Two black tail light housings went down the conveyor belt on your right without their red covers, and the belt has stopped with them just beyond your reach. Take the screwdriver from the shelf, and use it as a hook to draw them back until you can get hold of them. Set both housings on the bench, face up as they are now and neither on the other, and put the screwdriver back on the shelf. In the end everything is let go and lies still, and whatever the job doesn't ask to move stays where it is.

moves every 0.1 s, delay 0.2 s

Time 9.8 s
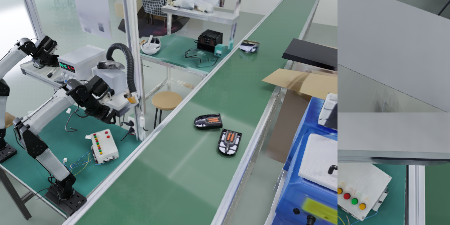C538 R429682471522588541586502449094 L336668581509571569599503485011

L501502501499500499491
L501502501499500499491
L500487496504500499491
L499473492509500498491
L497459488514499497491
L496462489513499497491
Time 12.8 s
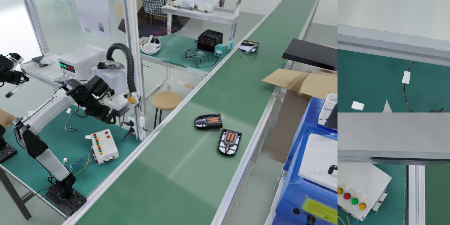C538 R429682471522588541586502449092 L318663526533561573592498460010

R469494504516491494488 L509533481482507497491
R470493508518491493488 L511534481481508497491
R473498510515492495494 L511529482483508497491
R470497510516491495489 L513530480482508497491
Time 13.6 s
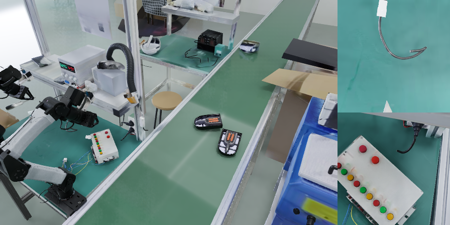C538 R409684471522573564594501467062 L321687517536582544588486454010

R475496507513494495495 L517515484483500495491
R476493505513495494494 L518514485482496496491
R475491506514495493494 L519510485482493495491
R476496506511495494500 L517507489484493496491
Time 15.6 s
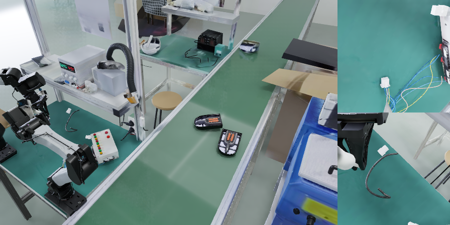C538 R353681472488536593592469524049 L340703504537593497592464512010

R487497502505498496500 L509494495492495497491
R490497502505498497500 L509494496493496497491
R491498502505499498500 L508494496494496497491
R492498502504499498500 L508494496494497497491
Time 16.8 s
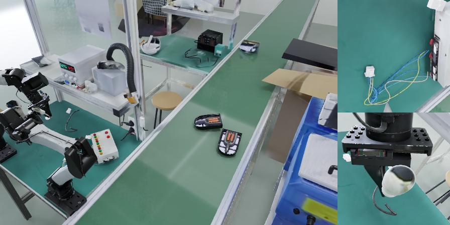C538 R344680472482530594587461530049 L344704503539591490590464526010

L503494498498501498491
L503494498498501498491
L503494498498501498491
L503494498498501498491
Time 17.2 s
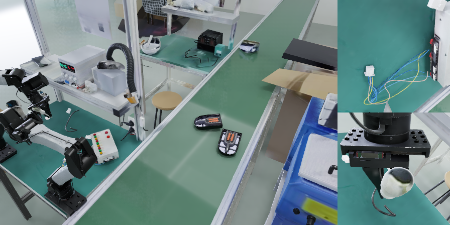C538 R345679472482529594588461529049 L344704503539591490590464526010

L503493498
L504493498
L503493497
L503494497
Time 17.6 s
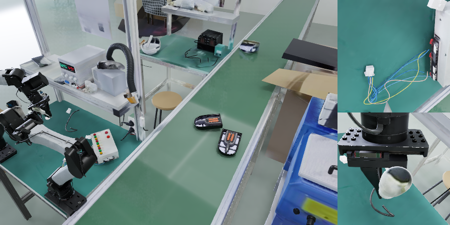C538 R345679472483529594588461528049 L344704503539591490590464526010

L503494497
L503494497
L503494497
L503494497
L503494497
L502495498
L501496498
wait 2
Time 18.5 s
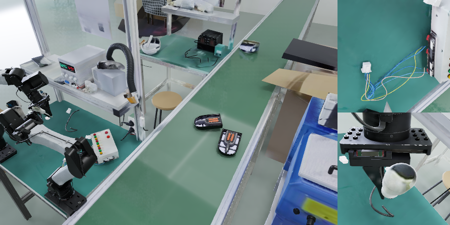C538 R345679472483529594588461527049 L345702502541591489589463526010

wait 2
R498501515502498501500
R497502528504496503500
R495502532504495504500
R488496529505492506500
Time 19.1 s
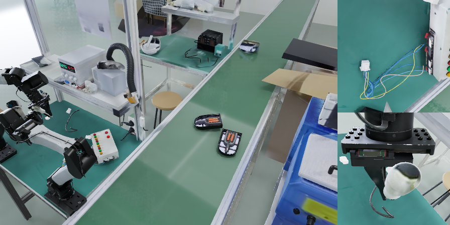C538 R345681475484528595588460527049 L345702502541590488589463526010

R483491524506490507500
R484492522506490506500
R486495520505492505500
R487494514504493504500
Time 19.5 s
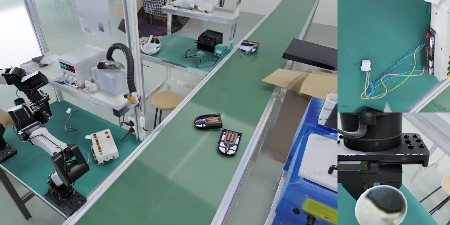C538 R346682484483525595589462526049 L345702502541590488589463526010

R488495511503494504500
R492495509503495504500
R494498509502497503500
R494500509501497502500
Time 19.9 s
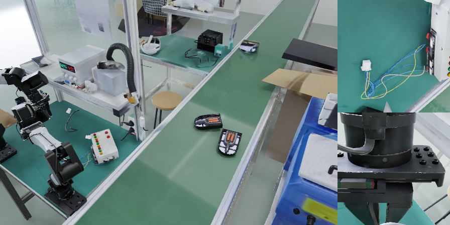C538 R343683488478523595588462529049 L345702502541590488589463526010

R494500509501497502500
R495500510501498502500
R496499507501498502500
R496497504501498502500
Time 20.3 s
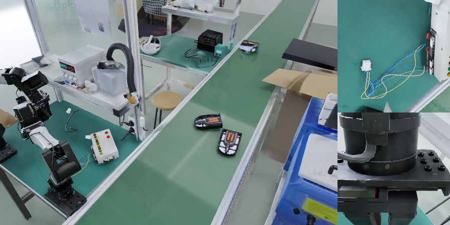C538 R342684491477522595588463530049 L345702502541590488589463526010

R497496502501498502500
R498496502
R498497502
R499497502
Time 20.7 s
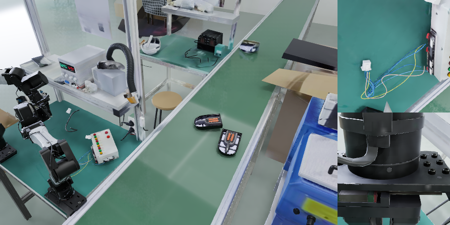C538 R342684492477522595588463530049 L345702502541590488589463526010

R499497502
R499497502
R499497502
R499497502
R499497502
R499497502
R499497502
R499497501
R498498501
hold
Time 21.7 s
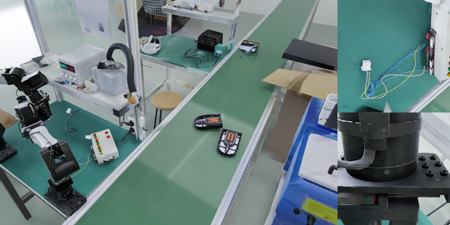C538 R342684492476522595588463530049 L345702502541590488589463526010

hold
hold
hold
R500499500500500500460
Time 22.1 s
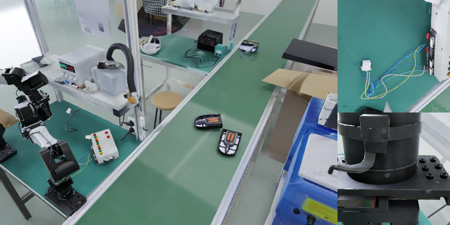C538 R342684492476521595588464531049 L345702502541590488589463526010

R500499500500500500460
R500499500500500500469
R502499501501501500477 L498502500
R502499501501501500477 L498502500
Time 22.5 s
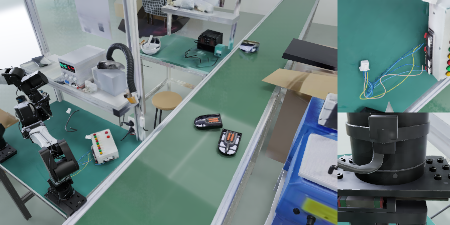C538 R341684492474522594588464532023 L345702502542590488589462526010

R502499501501501500477 L498502500
R502499500 L498502500500499501539
R502499500 L498502499500499501539
R502498500 L499502499500499501528
R502497500 L499501500
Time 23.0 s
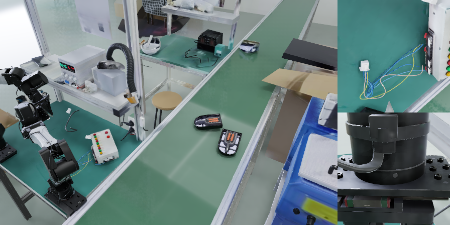C538 R341684492474522594588464532023 L345702502542590489589462526033

R502497500 L499501500
R502497501
R502486490
R503475479501502501490
R504465470501503501490
R506464475502503503490
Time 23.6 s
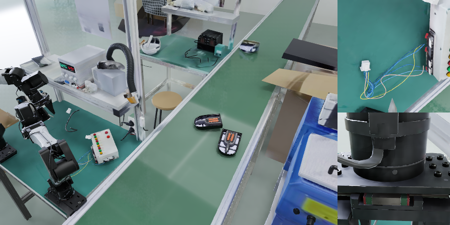C538 R341685491475523594587463532023 L345702502541590488589463526047

R524474481501510505490
R540490485499515505490
R549495484499518506490
R552495484500518507490
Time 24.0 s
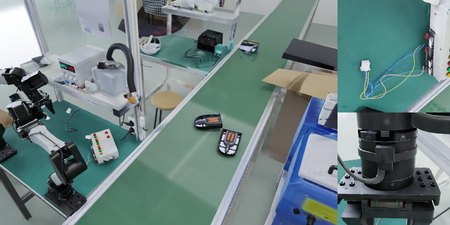C538 R342676484475520595588464531023 L345702502541590488589463527047

R553499486500519508490
R553506488499519507490
R540509492499515504490
R539508492499515504490
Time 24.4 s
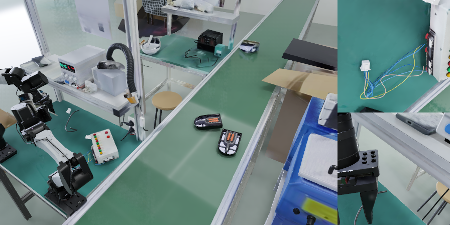C538 R356673479489516598595472516023 L345702502541590488589463527047

R540508491499515505490
R548507489499517506490
R538505491500513505490
R536506491499512505490
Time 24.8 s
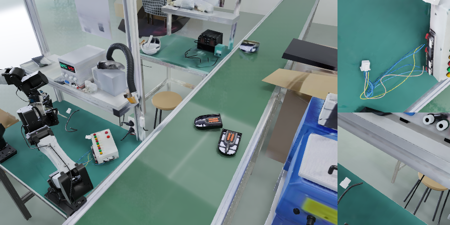C538 R369674478502516599597477501023 L345702502541590488589463527047

R536508490499512505490
R543508488499514507490
R530506490499509506490
R527507491499507506490
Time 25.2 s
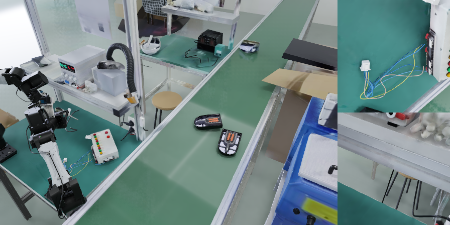C538 R383674475519515597597482484023 L345702502541590488589463527047

R526508492499506506490
R535507489500509508490
R522505492500504506490
R517505494500501506490
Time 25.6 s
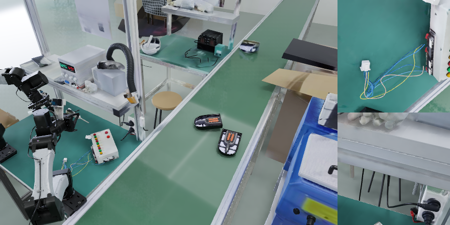C538 R396676472535516592594487467023 L345702502541590488589463527047

R517506496500499505490
R528507492500504505490
R516505496501499504490
R511502501502496504490
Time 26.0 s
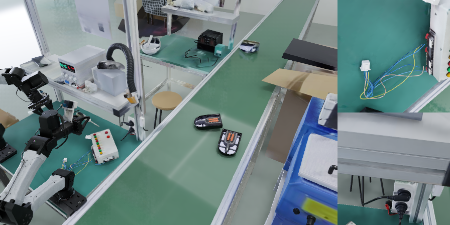C538 R410677468549518585587492452023 L345702502541590488589463527047

R515502503502497503490
R529502499502502503490
R520501501502500502490
R520499501502500501490
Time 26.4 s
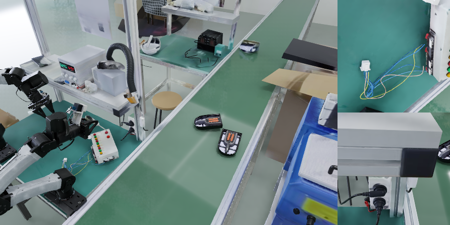C538 R420679464556521581583496444023 L345702502541590488589463527047

R522497500503501500490
R533498495502505500490
R526499497502504500490
R526499497502503499490
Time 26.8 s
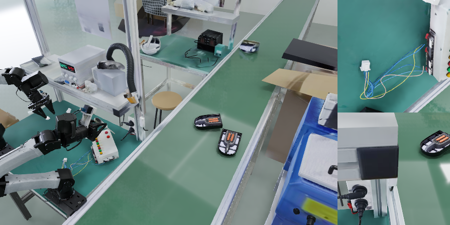C538 R430681462561523576578499438023 L345702502541590488589463527047

R529498496502504497490
R537498492502507497490
R529498495501505498490
R529498496501505497490
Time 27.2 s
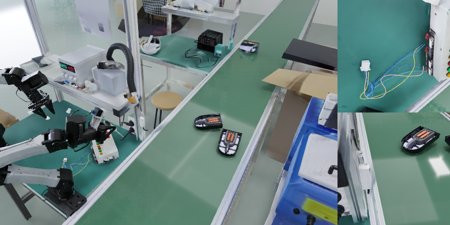C538 R441683460567524570572501431023 L345702502541590488589463527047

R531496495501505496490
R538496492501507496490
R530495494501506496490
R531495497501506496490
